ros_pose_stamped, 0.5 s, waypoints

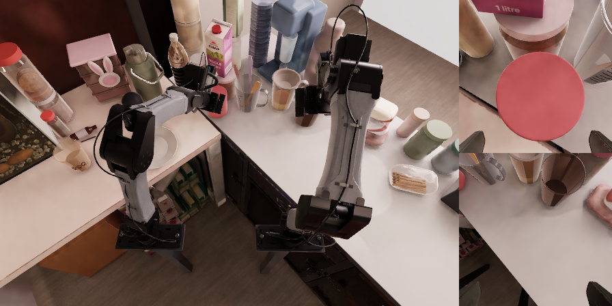R 271 -263 307, 48 -1 -88, 1 -100 2, 92. L 472 46 111, 63 -24 -74, -35 -94 0, 92. Camera -190 -46 849, 51 2 -86, 1 -100 -1
right_pose: {position: {x: 0.2708, y: -0.2626, z: 0.3072}, orientation: {x: 0.968, y: 0.007, z: 0.250, w: 0.007}}
right_gripper: {position: 0.0922}
left_pose: {position: {x: 0.4722, y: 0.0460, z: 0.1110}, orientation: {x: 0.917, y: -0.165, z: 0.356, w: 0.064}}
left_gripper: {position: 0.0922}

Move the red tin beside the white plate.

left_pose: {position: {x: 0.4778, y: 0.0422, z: 0.1184}, orientation: {x: 0.914, y: -0.165, z: 0.366, w: 0.064}}
